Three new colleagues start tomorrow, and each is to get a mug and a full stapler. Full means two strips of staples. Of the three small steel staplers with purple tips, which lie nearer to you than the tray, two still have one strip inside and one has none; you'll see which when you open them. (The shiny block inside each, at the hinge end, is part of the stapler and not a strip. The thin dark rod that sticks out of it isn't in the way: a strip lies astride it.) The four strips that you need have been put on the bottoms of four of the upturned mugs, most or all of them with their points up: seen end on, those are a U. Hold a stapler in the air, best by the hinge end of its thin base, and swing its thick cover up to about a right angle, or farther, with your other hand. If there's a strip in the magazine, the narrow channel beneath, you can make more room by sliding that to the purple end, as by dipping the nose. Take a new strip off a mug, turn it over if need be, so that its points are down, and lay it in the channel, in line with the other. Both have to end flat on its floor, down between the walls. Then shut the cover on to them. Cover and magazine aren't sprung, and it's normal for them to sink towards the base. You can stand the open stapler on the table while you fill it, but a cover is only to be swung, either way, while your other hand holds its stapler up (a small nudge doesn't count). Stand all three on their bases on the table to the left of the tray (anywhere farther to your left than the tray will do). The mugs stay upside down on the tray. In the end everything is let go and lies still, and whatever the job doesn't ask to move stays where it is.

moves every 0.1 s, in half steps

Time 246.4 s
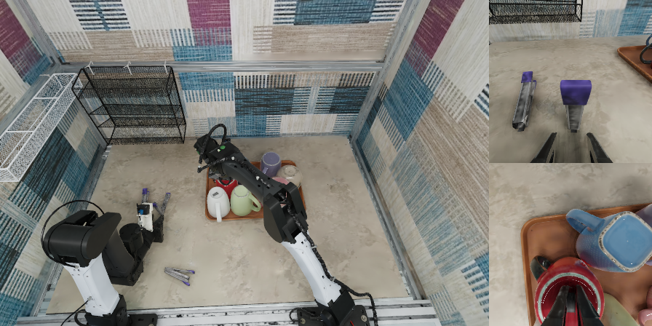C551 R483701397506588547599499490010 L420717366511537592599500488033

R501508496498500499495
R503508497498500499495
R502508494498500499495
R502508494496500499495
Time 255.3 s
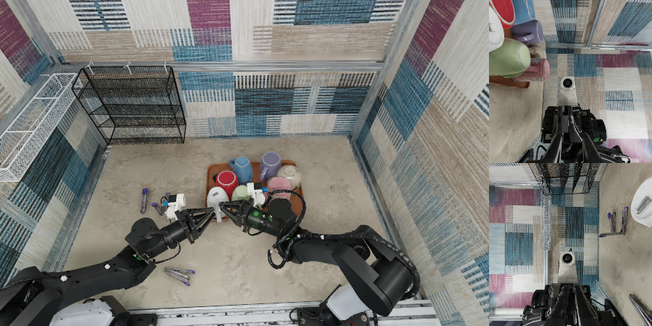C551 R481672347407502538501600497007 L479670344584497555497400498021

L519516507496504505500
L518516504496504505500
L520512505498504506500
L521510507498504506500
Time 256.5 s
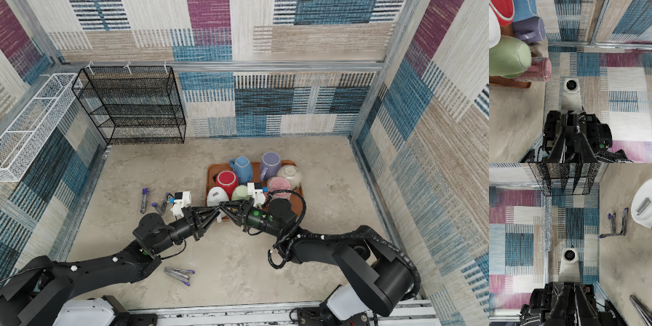C551 R481672347408501538500600497007 L482671346585499553500400500013

L503506499499502502495
L500504500499500502495
L500500500500500500495
L500500500500500500495
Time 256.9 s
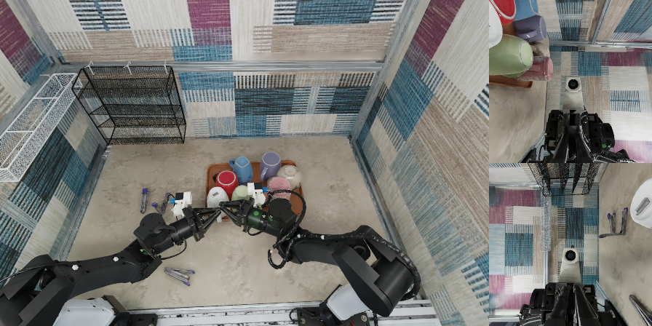C551 R481672347408502538501600497007 L482672346585500553500400500007

L500500500500500500495
L500500500500500500495
L500500500500500500508
hold
hold
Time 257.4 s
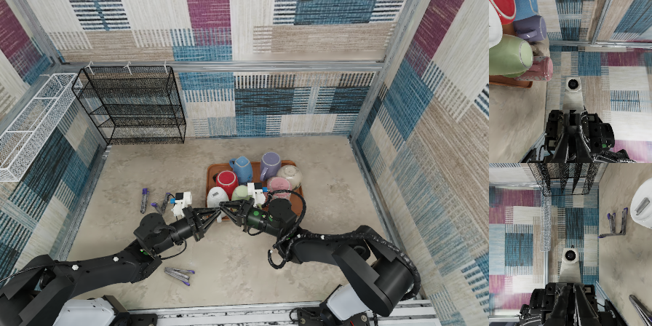C551 R481672347408502538501600497007 L482672346585500553500400500007

hold
hold
R500500500501500498514
R500500500501500498513
R499500502500500500508
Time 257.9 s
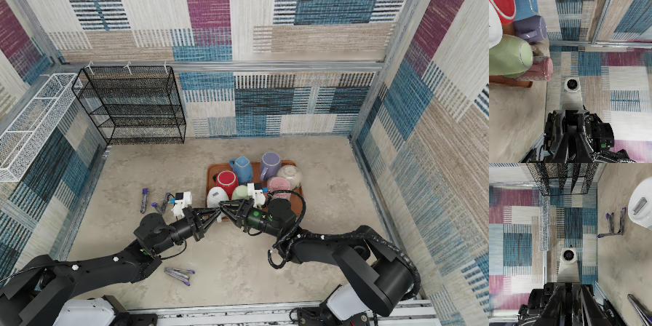C551 R481673347408503538502600497020 L482672346585500553500400500007

R499496502
R499494502
R499494502
R500494500
R499494502
R512494496
R522494491501504503500
R531494483 L484500490501498498500
R541500480501506503500 L469500481501496498500
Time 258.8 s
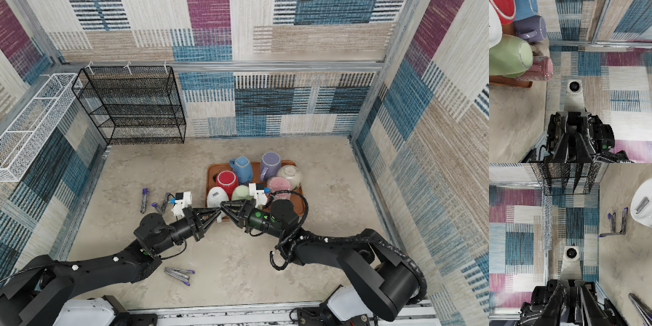C551 R483671346408501539501600498020 L482671345585500553500400500007

R530502481509502499508 L462516483492502510500
R515502482518496496508 L459538490483510524500
R502498482534492493505 L453554507476514540500
R498496480544490490500 L451560515472518550500
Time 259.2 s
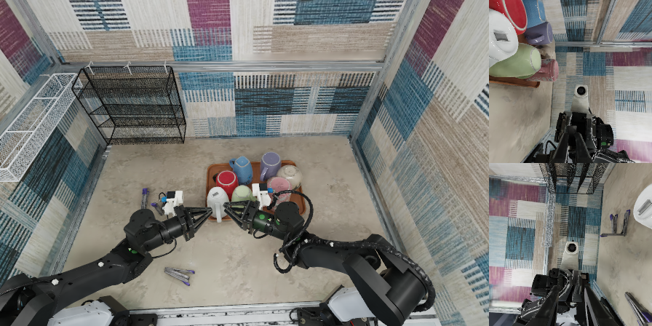C551 R484670343407499537502600508027 L475672346585509552509400503007

R496500480549490487500 L445556513471522553500
R496508480550490483500 L439562504468522555500
R496512482553490482500 L436568501468522557500
R496512482553490482500 L436570501470522557500
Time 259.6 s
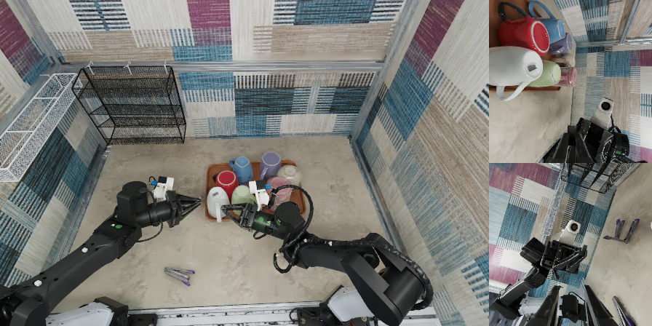C551 R483669341405496531506595532027 L466673354583533546533406508007

R495512484553490482500 L435568505473522559500
R495510484553490482500 L433564504476520557500
R493508485555488483500 L431560504480522557500
R492506487555488483500 L428558505480520557500
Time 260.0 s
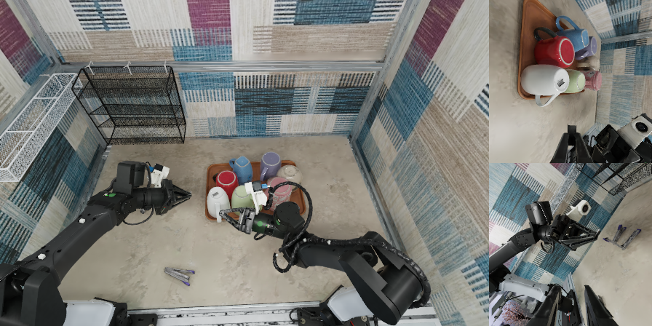C551 R482670339403497524511583555027 L457677361574555538557418508007

R491504489554488485500 L423560507482520559500
R491506489552490484500 L423560507482518559500
R491510489551490482500 L421560509481518561500
R491514490549490481500 L419560508479518560500
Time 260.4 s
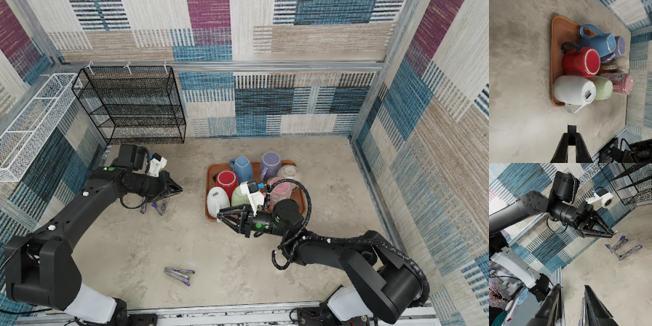C551 R481668337402497517511564576027 L448681369560574532577436503007

R491516489547490480500 L416558509479516560500
R491516489547490480500 L415558509479516560500
R492516487548490478500 L413560506477514560500
R493512485548488478500 L413560508477514560500
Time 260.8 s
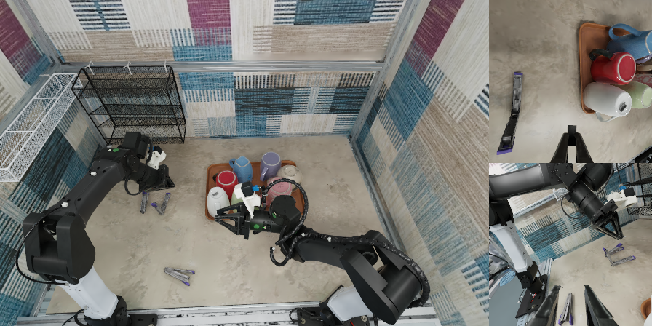C551 R479669336401501512511542590027 L438687376540588526591459498007

R493508483549488481500 L413560508477514560500
R493508483549488481500 L412558510477512560500
R493508483549488481500 L415562509476512557500
R493504483551488482500 L419568508475512555500
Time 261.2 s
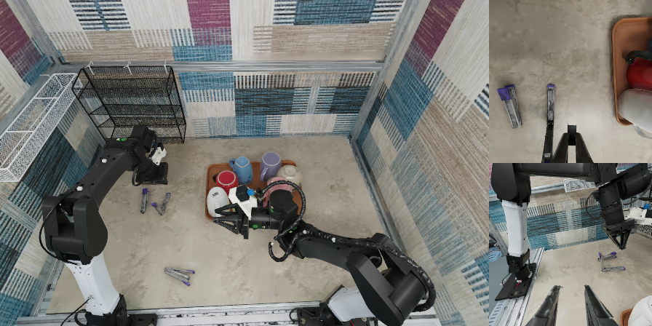C551 R479668336400506508508515598027 L429694384518596521598484491007

R495502484536492487500 L437582491469510540500
R496504486522494493500 L455586476465506528500
R498508487508496494500 L467582465466502518500
R499508491 L474556466472500514500
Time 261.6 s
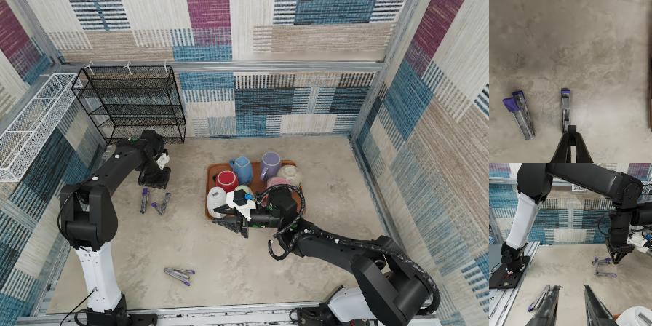C551 R478667335400507507507501600027 L425706385507599512599494487007

R499508491 L478544465475498510500
R499506491 L480540466476498509500
R499506491 L483544464477498507500
R499506491 L483544464475498506500
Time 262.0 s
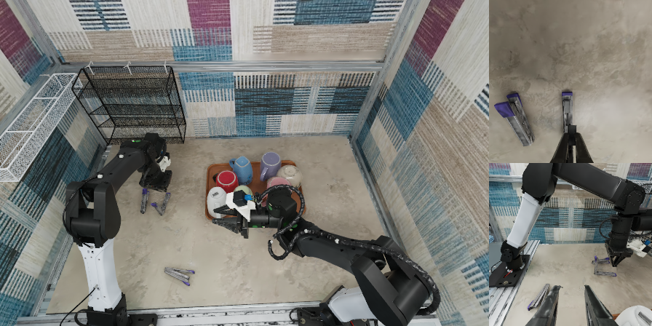C551 R478667335401508506506500600027 L424710385506600508599495487007

R499504491 L483540464477496507500
R498502493 L483536464477496507500
L483534464479496505500
L483532464479496505500
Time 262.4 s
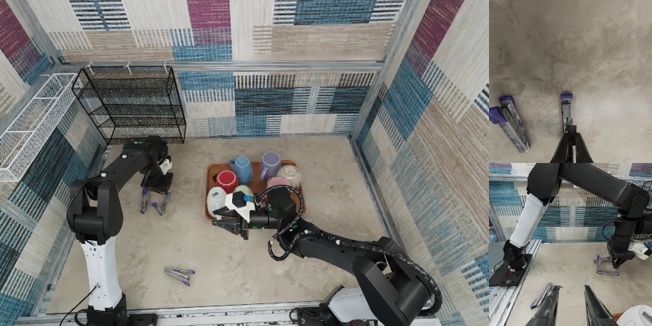C551 R478668334401509505505501600027 L424713385506600505599495487007

L483530464479496505500
L483528464479496505500
L483524464481496506500
L484518467481496506500
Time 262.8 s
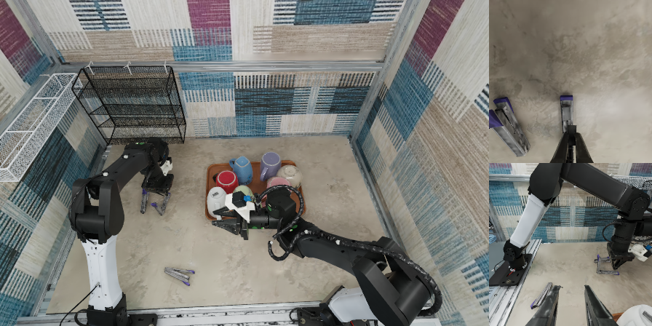C551 R478668334401509505505502600027 L424715385505600503599495487007

L484516467484496505500
L484514467484496505500
L483516464481496506500
L483516464481496506500
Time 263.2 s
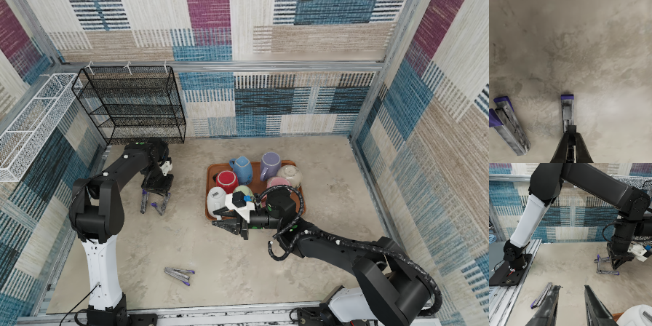C551 R478668334401509505505502600027 L424715384505600502599495487007

L485514469485496506500
L492506480490498503500
L498500489
L499500491
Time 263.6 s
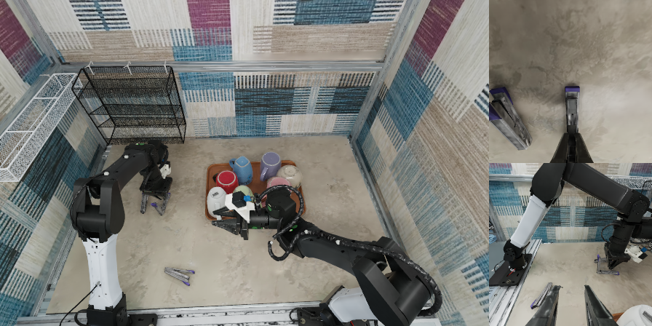C551 R478668334401509505505502600027 L422717381503600496599497488007

L499500496
hold
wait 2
L500506500
L501512498498502499500
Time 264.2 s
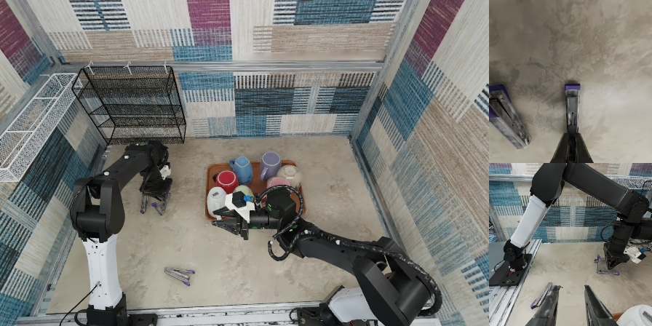C551 R478668334401509505505502600027 L422717380503600495599497488007

L502514501
L502510505
L502508505
L502514505498502499500
L502518507
L502522507
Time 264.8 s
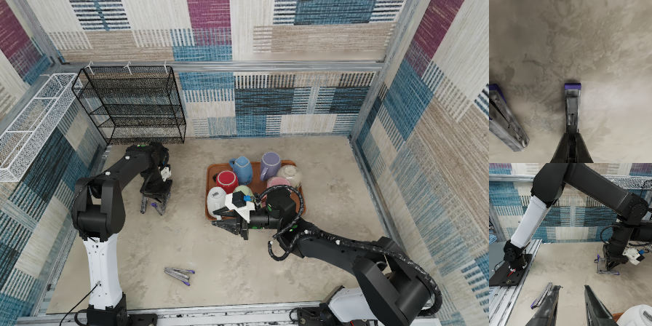C551 R478668334401509505505502600027 L422720379502600492599497488007

L502520507498502499500
L503512510
L502508511
L502504511
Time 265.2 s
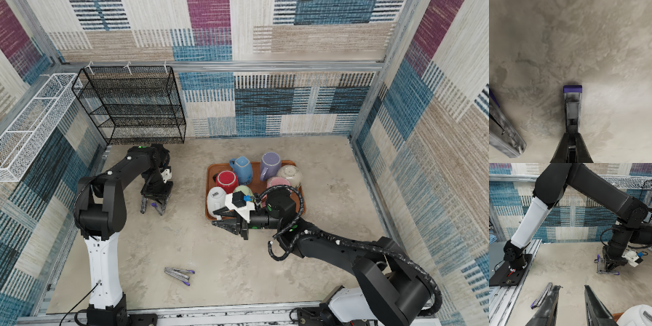C551 R478668334401509505505502600028 L422721378502600491599497488007

L502502511
L502500511
L502502511
L502500511
L502500511
L501500509
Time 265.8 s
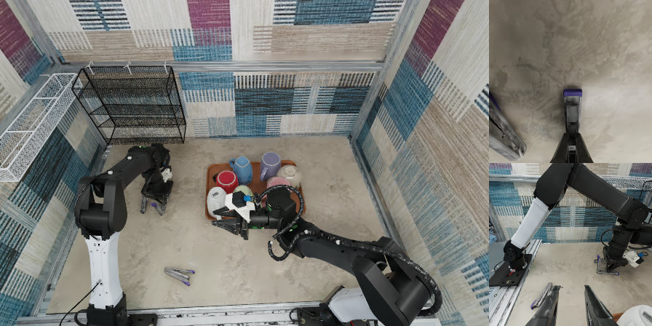C551 R478668334401509505505502600028 L422722379502600491599497488007

L501500504
hold
hold
L502500501500500500514
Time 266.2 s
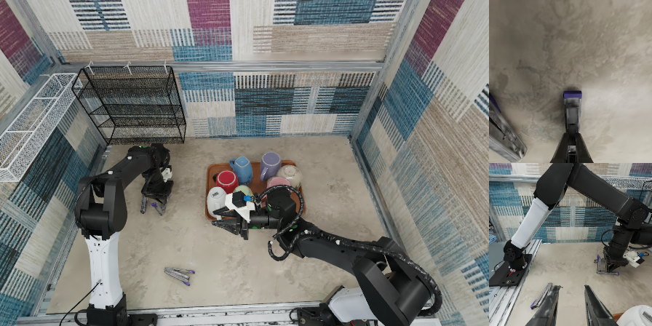C551 R478668334401509505505502600028 L422722380502600492599497488007

L502500501500500500508
hold
hold
hold
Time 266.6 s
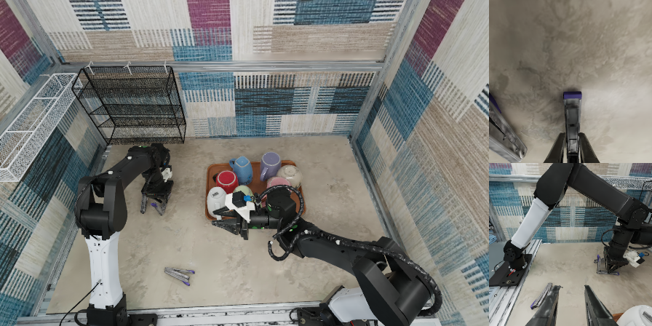C551 R478668334401509505505502600028 L422722380502600492599497488016

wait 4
L501478498504500499500
L501456498509500499500
L501456498509500499500
L501458498509500499500
L501462498509500499500
L499470496507500498500
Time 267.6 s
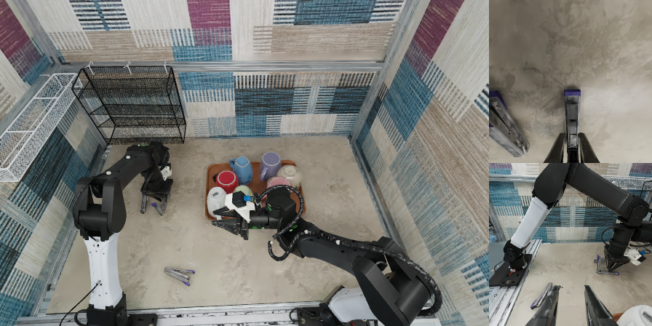C551 R478668334401509505505502600028 L422720381503600494599497488016

L500472494
L500474494
L501478498
L500488500
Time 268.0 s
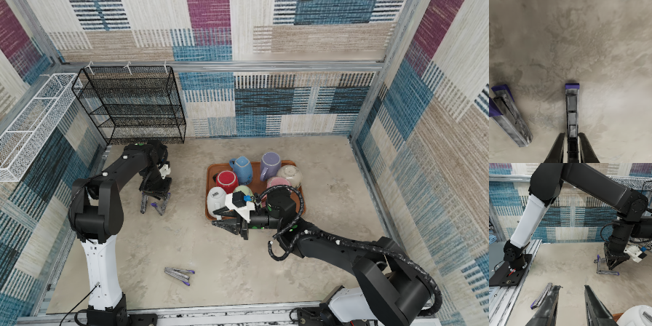C551 R478668334401509505505502600028 L422716380503600497599497488016

hold
L499504496
L499504497
hold
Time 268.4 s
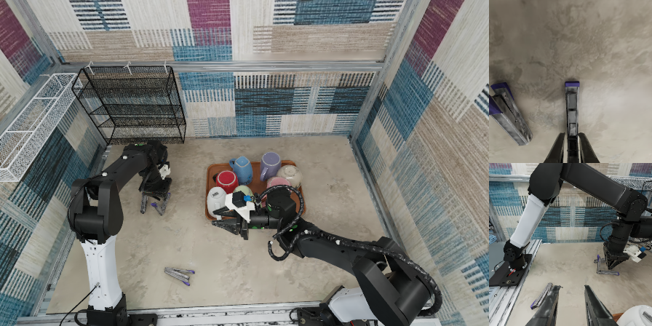C551 R478668334401509505505502600028 L422716380503600496599497488016

hold
hold
L499472497499500502520
L498442493499500502520
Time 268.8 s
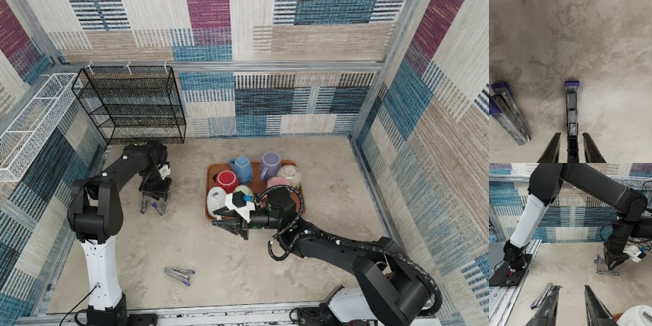C551 R478668334401509505505502600028 L422716380503600496599497488024

L501398503515498501511
L505360516532498498500
L502372494546498497500
L500398470552498497500
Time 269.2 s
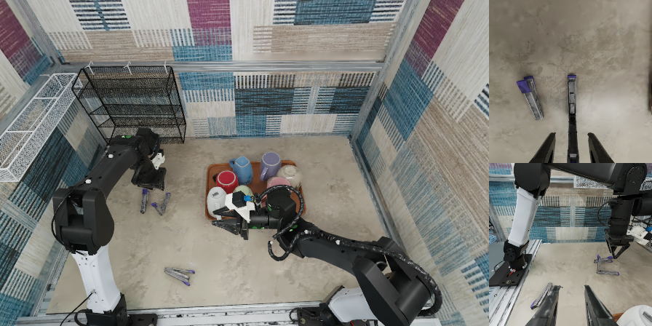C551 R478668334401509505505502600028 L422699381504600509599497487035

L497450448552498497500
L499480455554498496500
L498494474561498496500
L499494485565496495500
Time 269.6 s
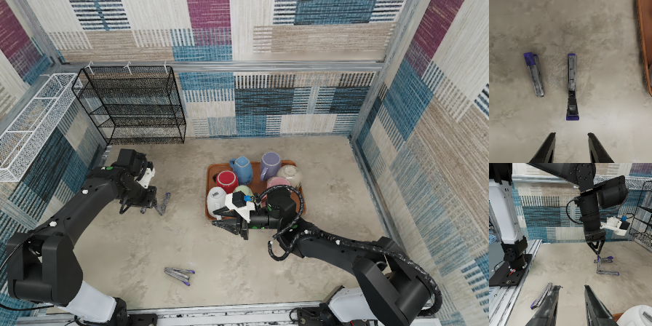C551 R478668334401509505505502600028 L420695364506596529599498487035

L501492498570496494500
L502492507572498493500
L503500522574498494500
L504504531574498494500
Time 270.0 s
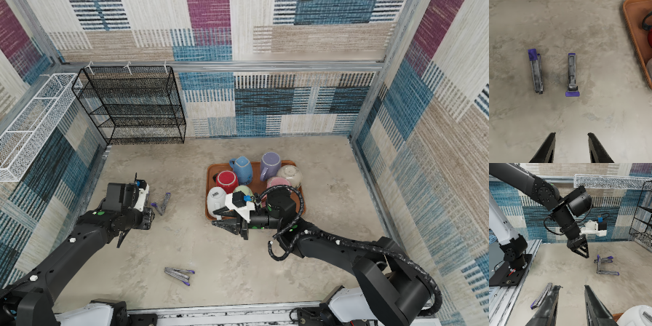C551 R478668334401509505505502600028 L419700355509582556599499487035

L506512549575498492500
L508514564577498493500
L508512575577498493500
L507498579575498492500
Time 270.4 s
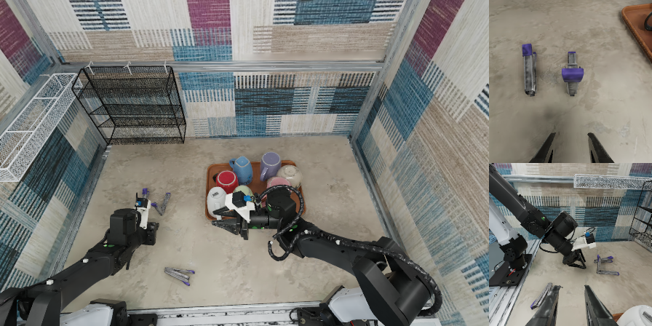C551 R478668334401509505505502600028 L419714355510569572599499487035

L507480579572498493500
L508460575568498494500
L509450567560500493500
L506446557551498494500
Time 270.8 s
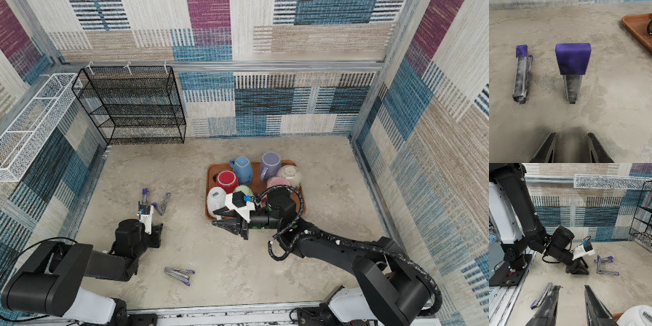C551 R478668334401509505505502600028 L420720359511556582599500487035

L505450546544498496500
L507462536535500495500
L505472529528500497500
L504476527527500496500
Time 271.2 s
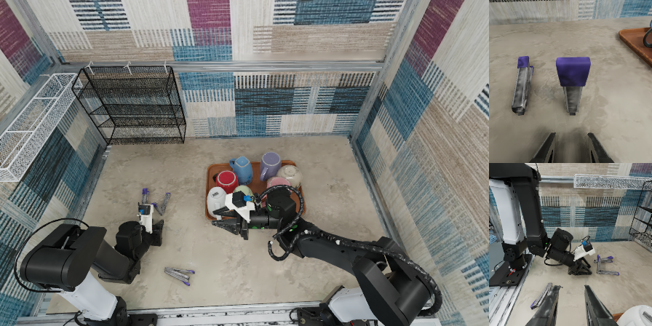C551 R478668334401509505505502600028 L420719362511548587599500487035

L504478525525500496500
L505478521522500497500
L505472521520500496500
L505468521520500498500
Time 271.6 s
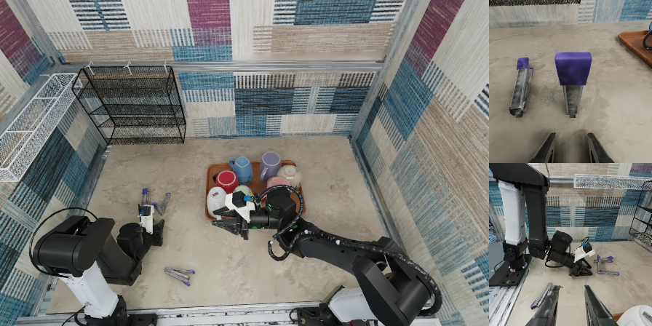C551 R478668334401509505505502600028 L420720363512546588599500487035

L505472516516500497500
L504478514513500498500
L502482511511500498500
L502482511509500499500
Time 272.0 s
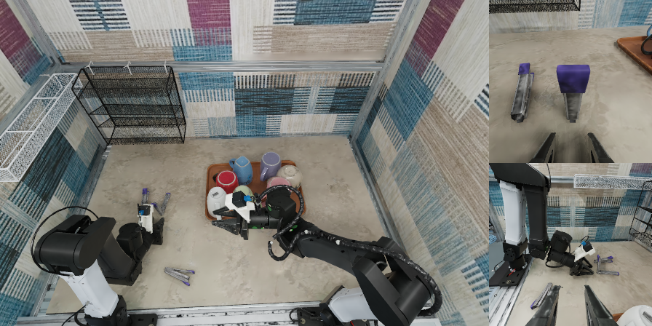C551 R478668334401509505505502600028 L420719363512543590599500487035

L503484510509500499500
L501486509507500498500
L500488506
L501496504
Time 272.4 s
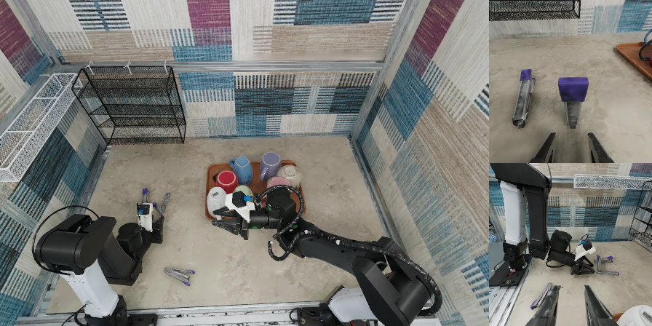C551 R478668334401509505505502600028 L420717364512539591599500487035

hold
hold
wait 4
L501506509
L504512518
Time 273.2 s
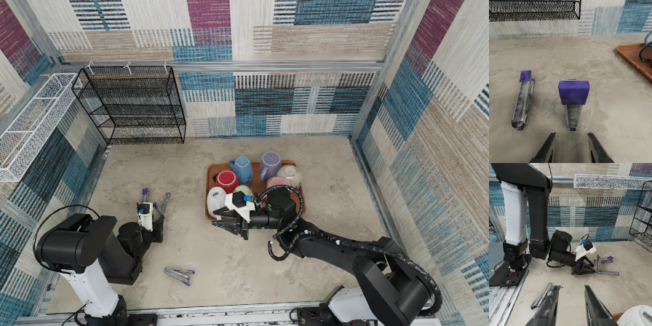C551 R478668334401509505505502600028 L421717366512539591599500487035

L505516529
L506514532498500499500
L505510534
L504508531
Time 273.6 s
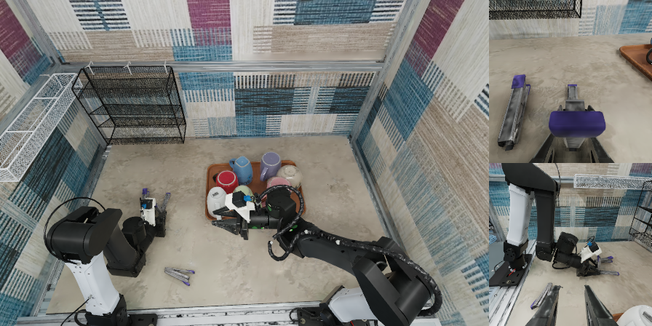C551 R478668334401509505505502600028 L421719372512538592599500487035

L503514516
L501512503
L501510496496500501465
L502510494496500501465
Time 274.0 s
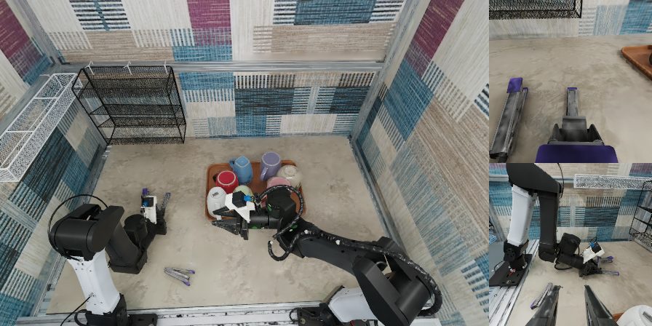C551 R478668334401509505505502600028 L421719373512538592599499487015

L502510494496500501485
L500510494495500502485
L502508494495500502485
L502510494
L499510496
L502508488489502501490
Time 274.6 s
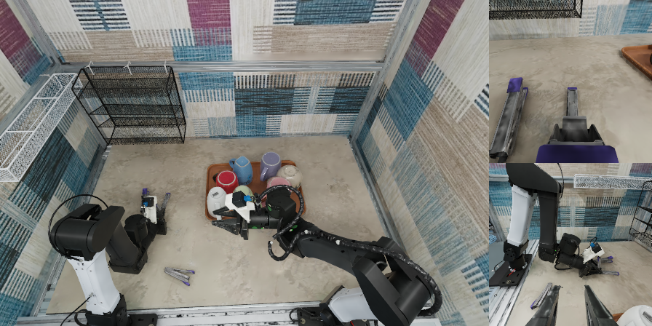C551 R478668334401509505505502600028 L421719373511538592599500488015

L505508480480504502490
L521484471481516500490
L536464464484528497490
L536464468491528497490
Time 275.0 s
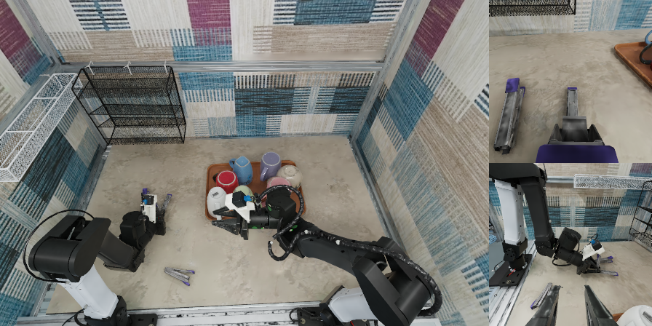C551 R478668334401509505505502600028 L424715370517544588598498482015

L547466463497538497490
L556474454499546497490
L564468444501554496490
L568454445504558495490
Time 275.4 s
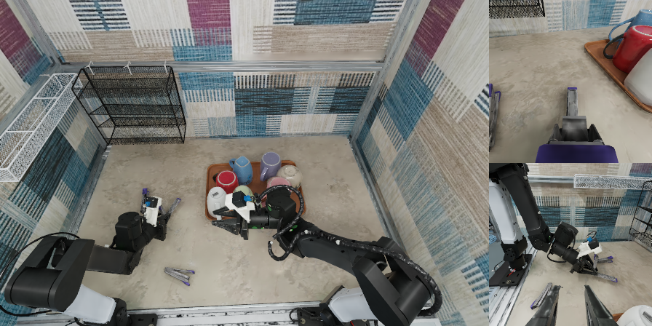C551 R478668334401509505505502600028 L432711363535546582593495463015

L566452444506560494490
L565456442504560495490
L565460440504560495490
L565456440504560495490
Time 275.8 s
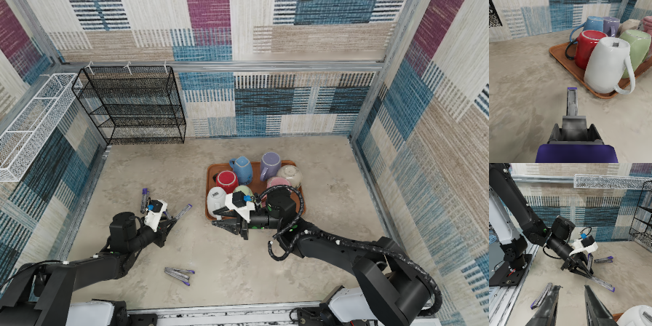C551 R478668334401509505505502600028 L441706354557545569579492440015

L563448446506560496490
L564442448508560494490
L565442446508560494490
L565446442506560494490
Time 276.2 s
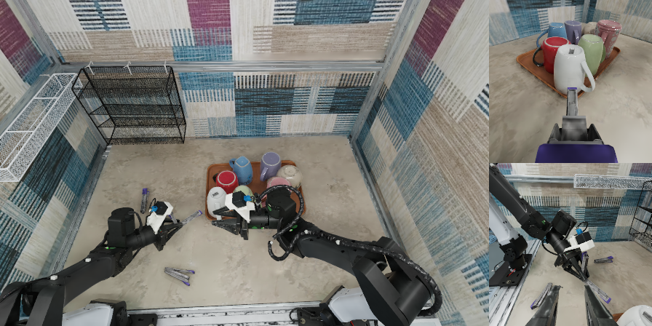C551 R478668334401509505505502600028 L449700347573544553562491422015

R480502497500496500500 L567446441506560494490
R459502496500490500500 L565442442509560493490
R461502497500492500500 L547454457509546493490
R460494501502492501500 L542454459511542493490
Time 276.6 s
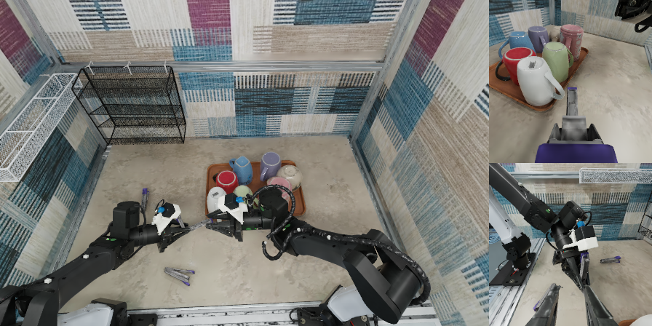C551 R473670332401511500501504600028 L457694340584543534542491410015

R463488502504492501500 L538456462511540493490
R459486503506492502500 L541452466513540494490
R470492502504494501500 L529458476511530493490
R484496503 L525466477509526493490
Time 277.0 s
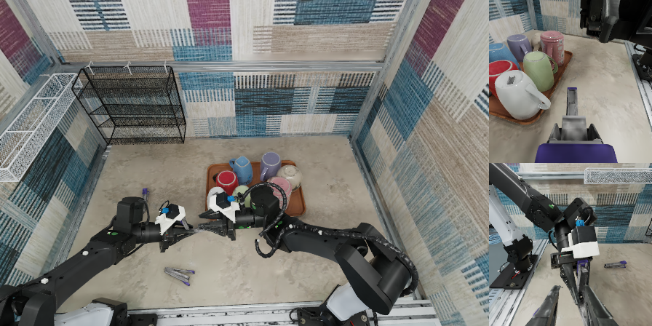C551 R468669332401510496497504600028 L462690337588542523529494404015

R494494504 L522472478507524492490
R495492507 L526468481509524493490
R495492507 L524466485509524493490
R495492507 L522466486509522493490
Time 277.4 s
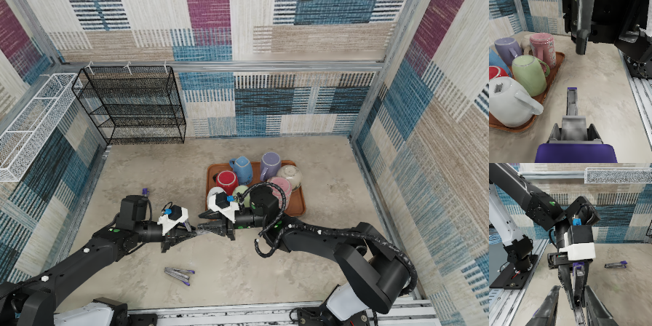C551 R468669332401510496497504600028 L464689335589542518522495403015

R496494505 L520468484509522493490
R497496503 L521468482507522492490
L518470485507518492490
L514472490506514489490
